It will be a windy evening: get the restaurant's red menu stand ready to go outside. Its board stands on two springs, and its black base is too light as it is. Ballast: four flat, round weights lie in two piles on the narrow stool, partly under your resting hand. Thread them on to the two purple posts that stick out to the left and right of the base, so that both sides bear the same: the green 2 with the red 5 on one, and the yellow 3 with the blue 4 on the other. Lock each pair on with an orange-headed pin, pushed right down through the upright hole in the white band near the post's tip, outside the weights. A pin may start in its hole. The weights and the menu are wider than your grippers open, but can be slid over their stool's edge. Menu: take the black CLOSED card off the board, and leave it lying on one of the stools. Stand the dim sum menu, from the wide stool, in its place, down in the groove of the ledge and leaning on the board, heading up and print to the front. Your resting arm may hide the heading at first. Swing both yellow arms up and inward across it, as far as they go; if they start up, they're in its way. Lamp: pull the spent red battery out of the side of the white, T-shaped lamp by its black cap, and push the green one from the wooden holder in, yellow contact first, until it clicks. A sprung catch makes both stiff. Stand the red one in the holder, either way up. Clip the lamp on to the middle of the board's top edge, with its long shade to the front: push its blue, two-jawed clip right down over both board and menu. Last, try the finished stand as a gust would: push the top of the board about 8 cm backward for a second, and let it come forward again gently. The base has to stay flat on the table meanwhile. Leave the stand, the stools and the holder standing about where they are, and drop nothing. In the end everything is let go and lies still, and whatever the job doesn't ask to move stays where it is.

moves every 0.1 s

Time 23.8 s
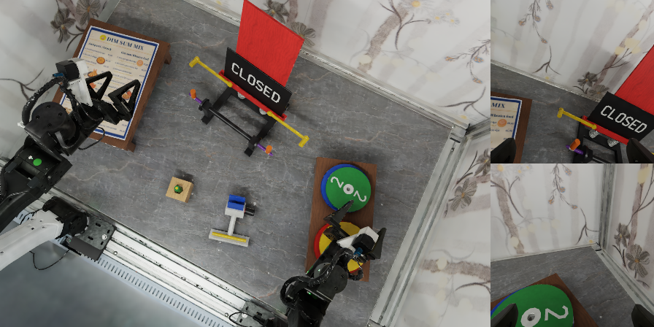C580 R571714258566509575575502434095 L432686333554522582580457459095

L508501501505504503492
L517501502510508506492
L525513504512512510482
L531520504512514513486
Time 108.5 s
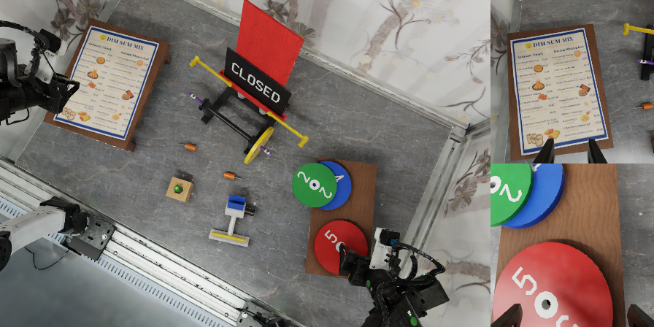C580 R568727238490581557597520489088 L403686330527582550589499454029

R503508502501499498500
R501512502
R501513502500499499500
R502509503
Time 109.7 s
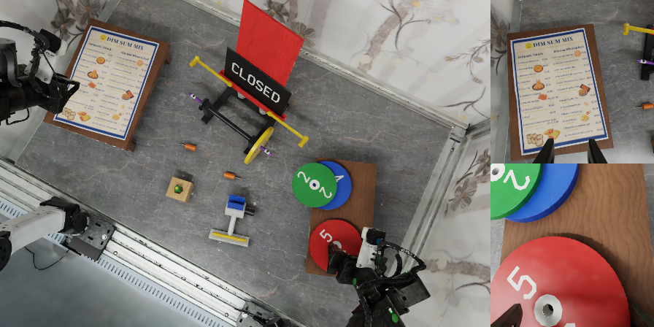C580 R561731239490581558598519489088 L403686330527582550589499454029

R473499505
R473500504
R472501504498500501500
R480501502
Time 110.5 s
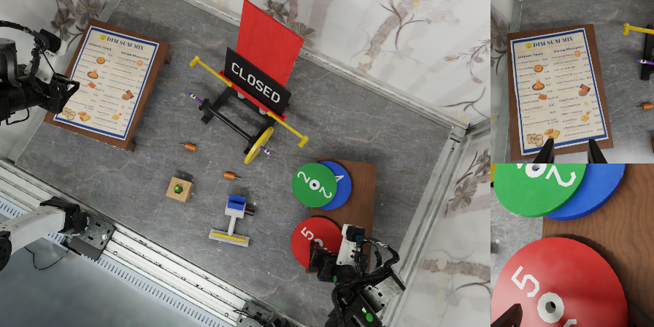C580 R551729240489581557597521490088 L403686330527582550589499454029

R507465500500501499500
R505473501
R503484500
R502492499
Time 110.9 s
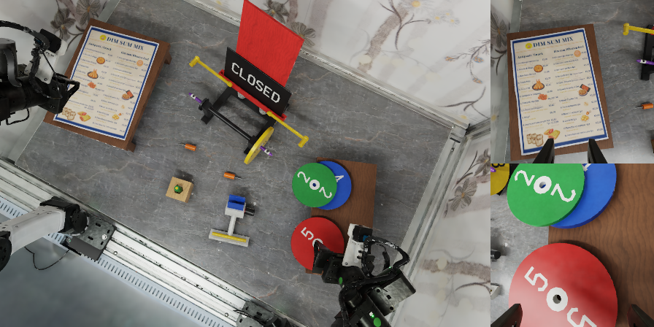C580 R551723240488581557597522489088 L403686330527582550589499454029

R503493500
R504493502
R505492503501500497500
R505493503501500497500
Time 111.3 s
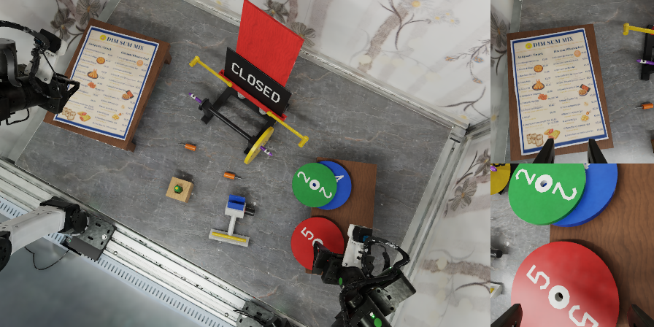C580 R552722240488581557597522489088 L403686330527582550589499454029

R504495502501500497500
R502498501
hold
hold
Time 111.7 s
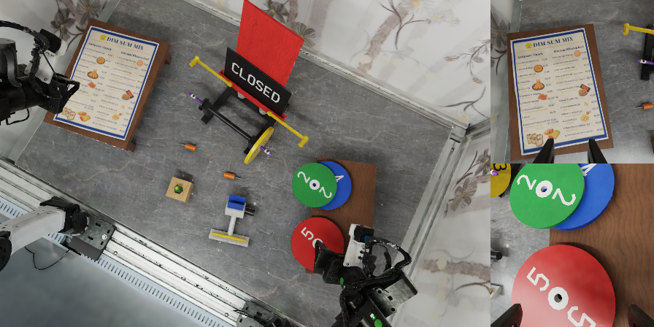C580 R552721240489581558597521489088 L403686330527582550589499454029

hold
R502501500
R502501500
R502501500
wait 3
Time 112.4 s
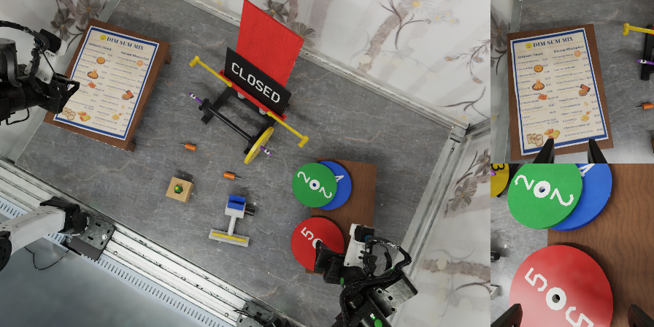C580 R553721240490581558597520489088 L403686330527582550589499454029

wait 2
L511499500501495494500
L522499500502490488500
L533503494502490485507
L537503490502491484507
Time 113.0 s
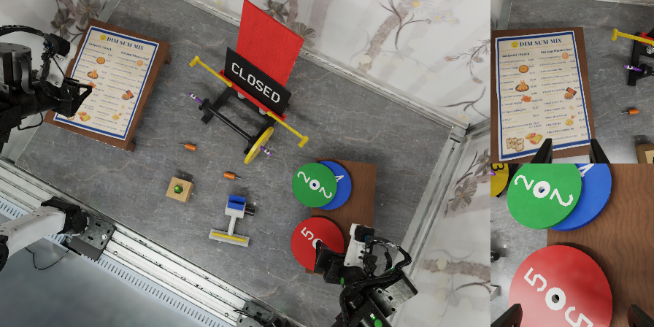C580 R553721240490581558597520489088 L411688327532580550590490458034

L538503489501492484500
L538503490500492484505
L539504490499492484505
L539505490499492484500
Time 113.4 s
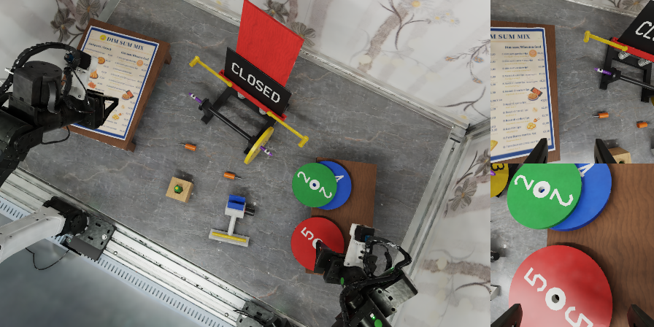C580 R553721240490581558597520489088 L424692321542577548589476460040

L526500495500493487500
L526499496500493487505
L529500495499493486505
L538504489497494485500
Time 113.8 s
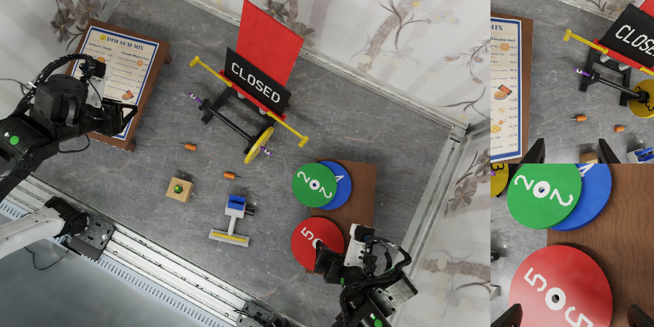C580 R553721240490581558597520489088 L434694317549573547587465464045

L527501493498495488500
L527500495498493488506
L530501495498492487506
L538505490496493486500
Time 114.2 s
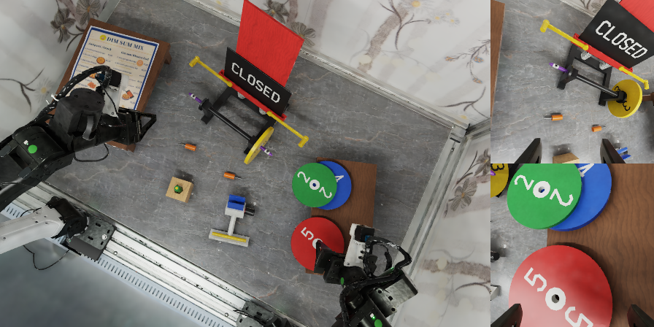C580 R553721240490581558597520489088 L443696313555570545583456467050

L541507489495493486505
L541507492495491485505
L542508492495491485500
L542507491495490485505
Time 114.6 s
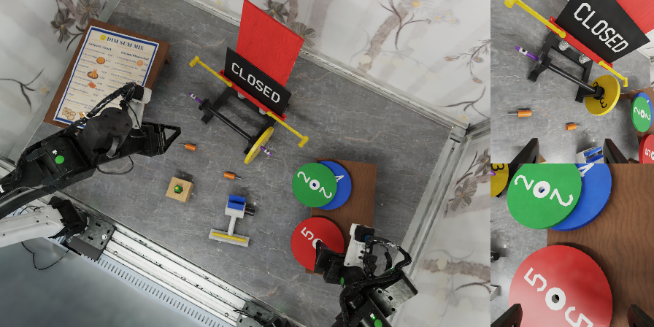C580 R553721240490581558597520489088 L458700306563566541578443474056

L542505491495490485505
L542504491495489484500
L528501497497490488500
L527502497497490487506
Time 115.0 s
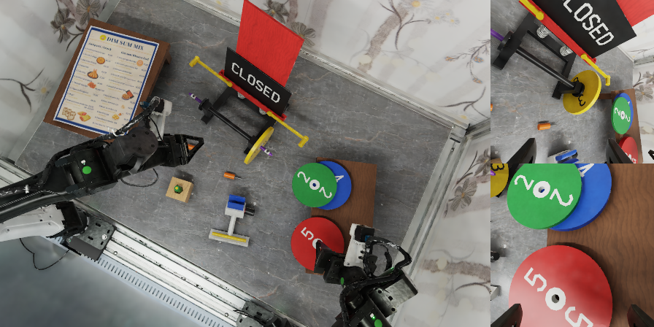C580 R553721240490581558597520489088 L470703300568561540572433481061

L530502494497490486506
L537507489495490485500
L529506492496493489500
L528503494496492488505
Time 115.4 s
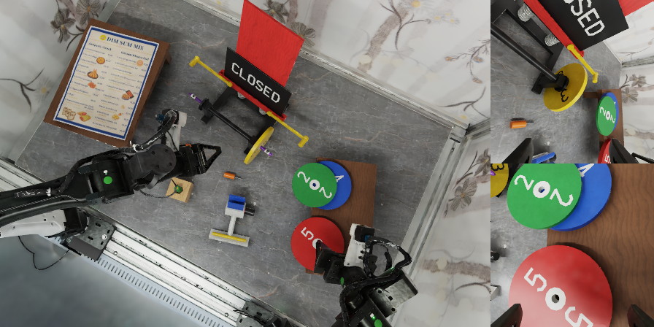C580 R553721240490581558597520489088 L479706295572558539566426487065

L530501492496491486505
L536505487496490484500
L539508481495491483505
L537508483494490482505
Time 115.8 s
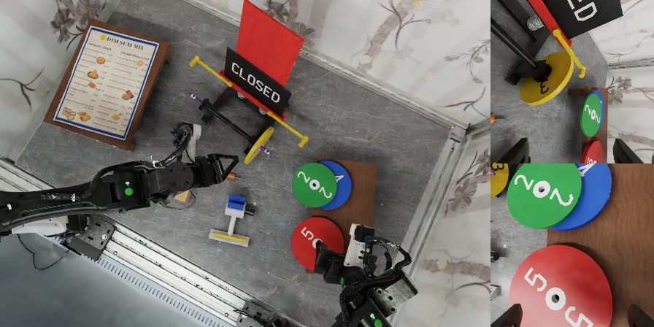C580 R553721240490581557597520489088 L490709288576551540557418495073

L536504486494489481500
L536502485495488480506
L536502484495488480506
L535500484496489480500
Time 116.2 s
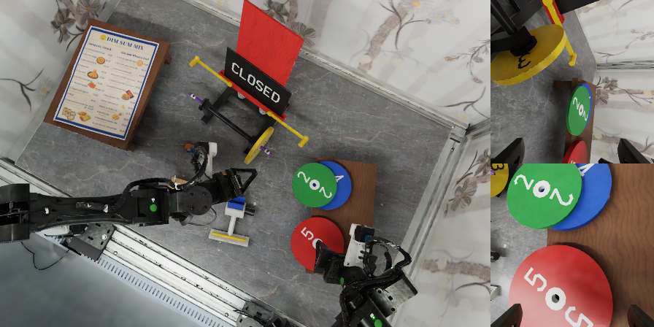C580 R553721240490581557597520489088 L501715280580543543546411504080

L533500483497489481505
L533498482497490481505
L533499479498491481500
L525496486498492485500
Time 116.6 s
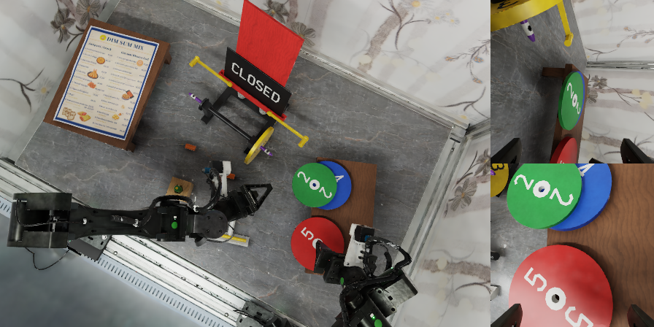C580 R553721240490581557597520489088 L511720272582534545534406509085

L523500488499493487500
L522500489499493488500
L523504487499494489500
L520507486499495492500
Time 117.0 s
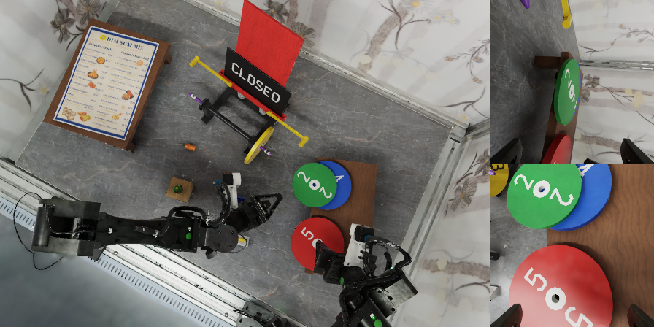C580 R553721240490581557597520489088 L517722267583528548527404511085

L516505489499496493500
L511499496500496494500
L510499502500496495500
L510500506500496496500
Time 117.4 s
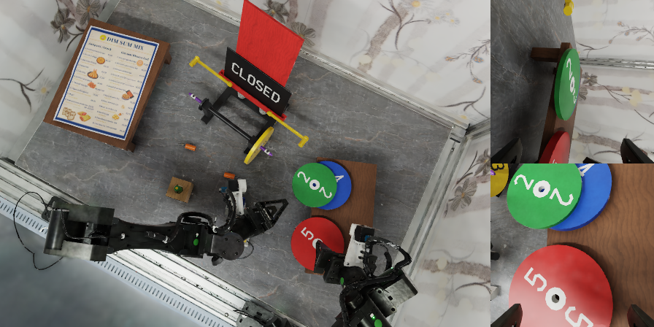C580 R553721240490581557597520489088 L521724264584526549523403512085

L511502507500497496500
L509504507500497497500
L509504507500497498500
L509503508500497498500
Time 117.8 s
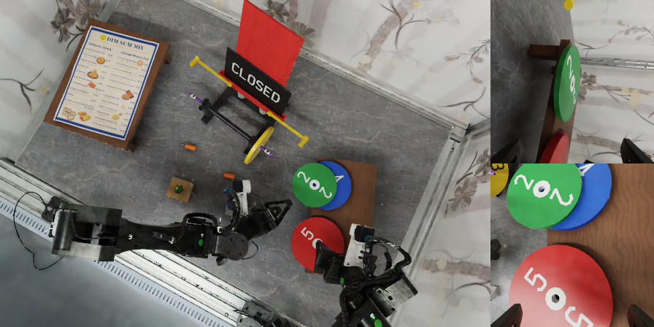C580 R553721240490581557597520489088 L524725264584524549521403512085

L509503509500497498500
L506503509500497498500
L504503508500497499500
L503502506
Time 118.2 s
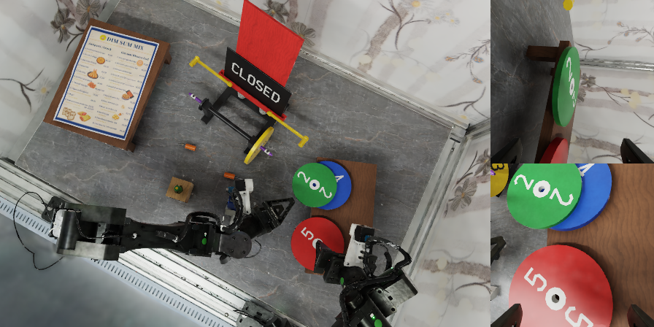C580 R553721240490581557597520489088 L525725265584524549520403512085

L503501505
L502502506
L501503506
L501503505
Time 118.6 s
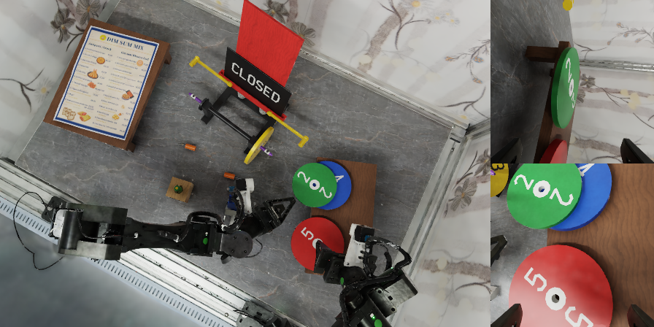C580 R553721240490581557597520489088 L526725265583523550520403513085

L500501504
L501499502
L500498501
hold
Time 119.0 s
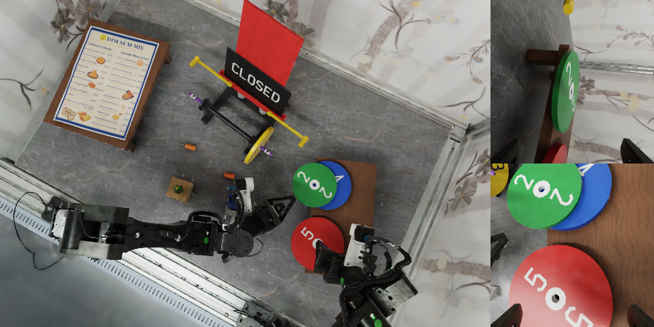C580 R553721240490581557597520489088 L526726266583523551519403513085

hold
hold
hold
L506501503
L513502507
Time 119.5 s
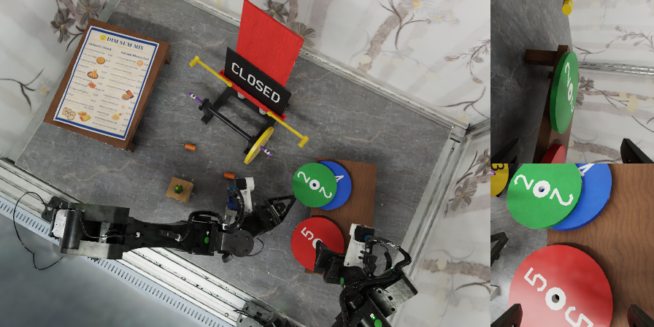C580 R553721240490581557597520489088 L527725267583522552518402513085

L517503510
L516505510
L513506506501503503500
L510507502501503504500
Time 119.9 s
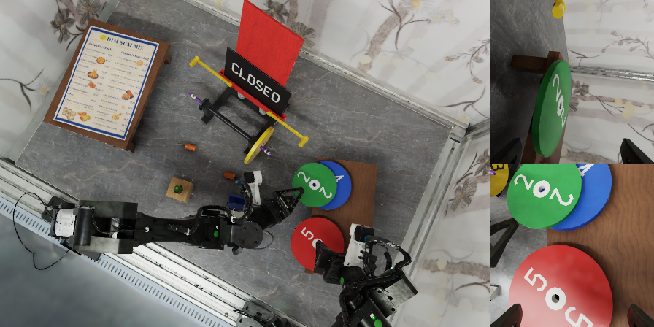C580 R553721240490581557597520489088 L532724271582520553515402514085

L509507500501504504500
L508507500501503504500
L508508501501503504500
L508508502501503505500
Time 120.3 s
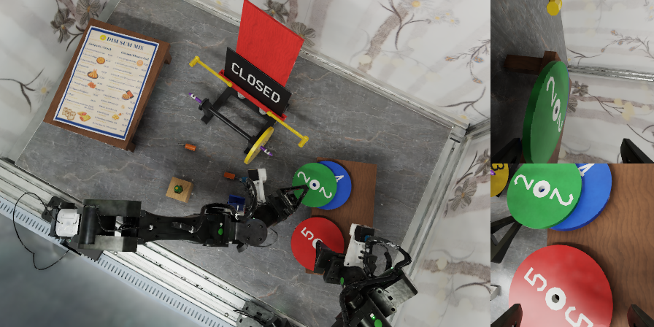C580 R553721240490581557597520489088 L535724273582520553514402514085

L508508501501503505500
L506507500501503505500
L503508498501503504500
L501509496502503504500
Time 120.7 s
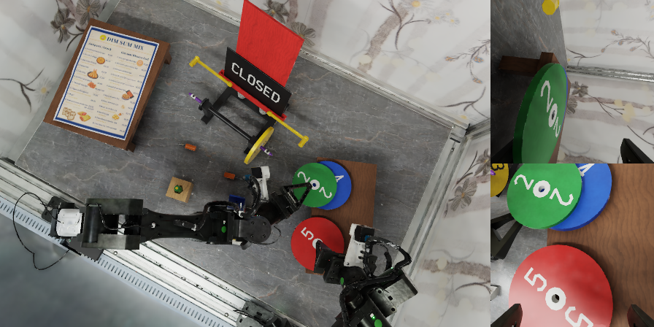C580 R553721240490581557597520489088 L536724274583520553515402514085

L500509496502503504500
L500508496501502504500
L500507496501502504500
L500506497501502503500
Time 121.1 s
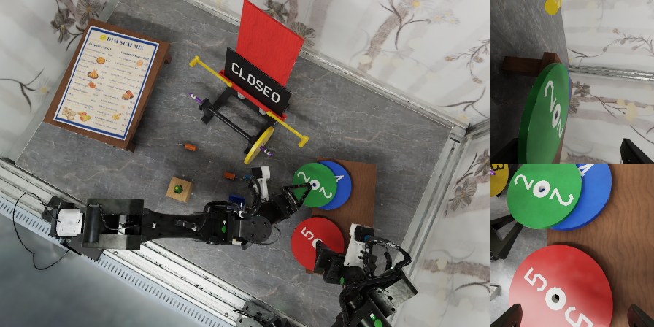C580 R553721240490581557597520489088 L536725274583521552516402513085

L500505497501502503460
L500504497500501502460
L500503498500501502460
L500498499500500500460
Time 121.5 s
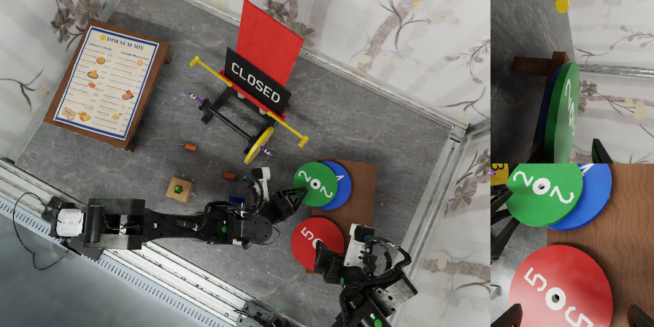C580 R553721240490581557597520489088 L536728273582524551521403512036

L501494499500500498463
L501492500500500497484
L500497500500500499492
L499499500500500500493
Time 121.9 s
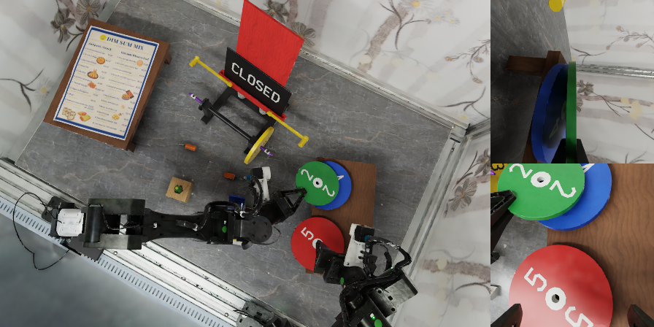C580 R553721240490581557597520489088 L537726273583522551518402512007

L499500499500500501493
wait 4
L497494499501502505493
L495488498503505510493
L482477506506508515493
L471466515509510518493
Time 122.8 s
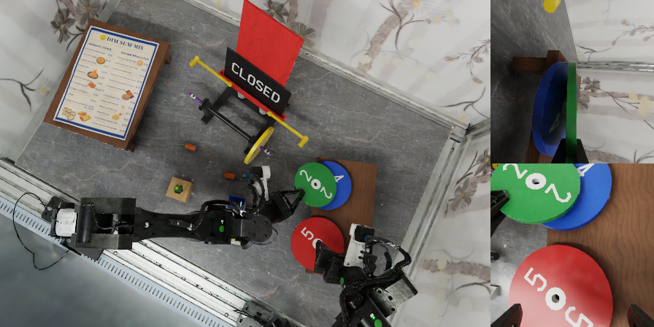C580 R553721240490581557597520489088 L534724273583530548529405508007

L463465523510509517493
L463466528510508515493
L469468524509508511493
L471468521509509509493
